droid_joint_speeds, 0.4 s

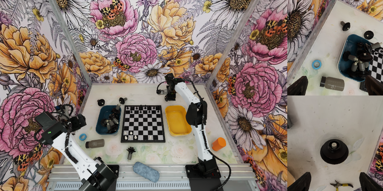R joints 17 142 137 -66 10 -71, 538 -167 90, 35 -7 -93, 93 -5 35, 81. L joints 51 56 64 -64 29 16, 207 435 255, 69 9 -72, 35 -91 22, 92. Camera -129 61 887, 64 -1 -77, 0 -100 1

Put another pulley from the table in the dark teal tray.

[-0.05, 0.15, -0.09, 0.26, -0.19, -0.06, 0.11, 0.00, 0.00, 0.00, 0.00, 0.00, 0.00, 0.00]
